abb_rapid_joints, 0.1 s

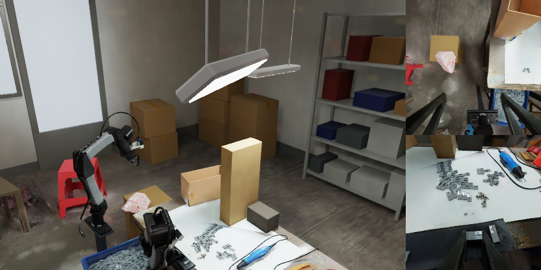R joints 72 69 15 -29 58 76, 179 -223 37, 82 -20 -53, -19 -98 7, 27. L joints 12 77 97 -83 6 12, 276 354 296, 46 0 -89, -2 -100 -1, 93. Camera -526 -1172 1089, 62 70 -35, 75 -67 0
T_ROB_R: MoveAbsJ [71.5,68.6,15.0,-28.8,57.6,76.1], vmax, fine, tool0;
T_ROB_R: g_MoveTo 26.7;
T_ROB_L: MoveAbsJ [12.4,77.1,97.2,-83.4,5.7,12.3], vmax, fine, tool0;
T_ROB_L: g_MoveTo 93.2;

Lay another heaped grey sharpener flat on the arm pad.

T_ROB_R: MoveAbsJ [72.3,71.5,14.5,-23.1,61.3,78.4], vmax, fine, tool0;
T_ROB_R: g_MoveTo 22.7;
